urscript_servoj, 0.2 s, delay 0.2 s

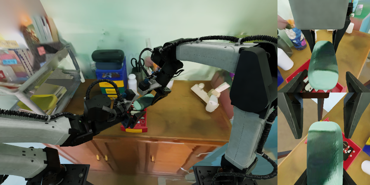R joints 32 112 95 -73 -33 -98, 268 -36 151, -28 47 -83, 78 62 9, 46. L joints -55 73 20 37 -5 4, 224 15 154, 62 -73 -29, -78 -62 -10, 74. Camera -90 1 564, 70 2 -72, 2 -100 -1
servoj([0.5566, 1.9488, 1.6579, -1.2668, -0.5805, -1.7157]) # right
rq_move(130) # right
servoj([-0.9650, 1.2792, 0.3471, 0.6404, -0.0918, 0.0779]) # left
rq_move(54) # left

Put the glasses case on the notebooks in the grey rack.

servoj([0.5558, 1.9488, 1.6579, -1.2751, -0.5804, -1.7187]) # right
rq_move(252) # right
servoj([-0.9651, 1.2831, 0.3443, 0.6627, -0.0894, 0.0815]) # left
rq_move(253) # left
